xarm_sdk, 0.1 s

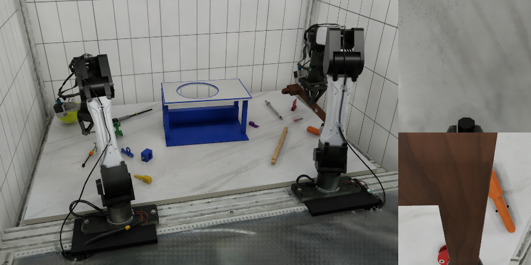R 308 -400 147, 0 0 -100, 14 -99 0, 12. L 451 411 53, -1 26 -97, 100 -8 -4, 11. Camera -759 259 685, 85 -19 -49, -22 -98 0
right.set_servo_cartesian([308.4, -399.6, 147.3, -179.9, 0.1, 7.9])
right.set_gripper_position(110)
left.set_servo_cartesian([450.6, 410.8, 52.6, -177.9, -14.8, 85.0])
left.set_gripper_position(102)

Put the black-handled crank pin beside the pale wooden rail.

right.set_gripper_position(0)
left.set_servo_cartesian([424.6, 366.9, 104.3, -180.1, -14.8, 74.1])
left.set_gripper_position(1)
